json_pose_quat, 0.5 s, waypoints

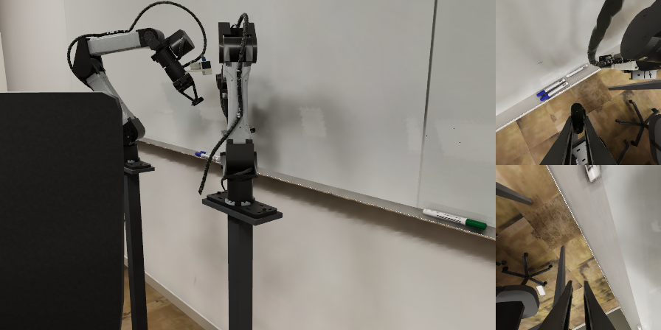R 215 -57 62, 18 -6 -98, 86 -48 18, 17. L 181 155 231, 48 -27 -83, -49 -87 0, 18. Camera -624 -1083 330, 63 75 -22, 77 -64 0
{"right": {"position": [0.215, -0.057, 0.062], "rotation": [0.069, 0.858, 0.505, 0.062], "gripper": 0.017}, "left": {"position": [0.181, 0.155, 0.231], "rotation": [0.073, 0.926, -0.242, 0.280], "gripper": 0.018}}

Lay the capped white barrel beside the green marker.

{"right": {"position": [0.250, 0.021, 0.068], "rotation": [0.106, 0.780, 0.596, 0.161], "gripper": 0.016}, "left": {"position": [0.169, 0.179, 0.244], "rotation": [0.089, 0.932, -0.182, 0.300], "gripper": 0.000}}
